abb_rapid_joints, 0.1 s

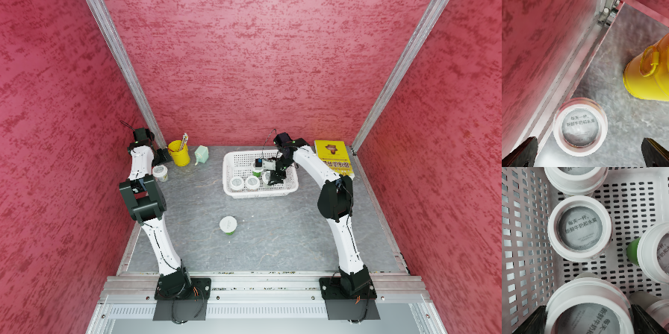R joints 24 137 131 -70 -22 -64, 446 -35 110, 4 43 -90, 100 0 5, 71. L joints 21 129 119 -51 -2 -9, 517 510 126, 42 21 -88, 49 -87 3, 93. Camera -121 63 891, 63 -1 -78, 0 -100 1
T_ROB_R: MoveAbsJ [24.3,136.8,130.7,-69.9,-21.8,-63.8], vmax, fine, tool0;
T_ROB_R: g_MoveTo 71.4;
T_ROB_L: MoveAbsJ [21.0,129.2,118.5,-50.6,-2.3,-9.0], vmax, fine, tool0;
T_ROB_L: g_MoveTo 92.9;

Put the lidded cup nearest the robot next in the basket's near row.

T_ROB_R: MoveAbsJ [24.0,137.6,131.9,-70.3,-22.5,-63.8], vmax, fine, tool0;
T_ROB_R: g_MoveTo 67.9;
T_ROB_L: MoveAbsJ [21.0,129.6,118.3,-49.6,-4.4,-10.0], vmax, fine, tool0;
T_ROB_L: g_MoveTo 93.4;
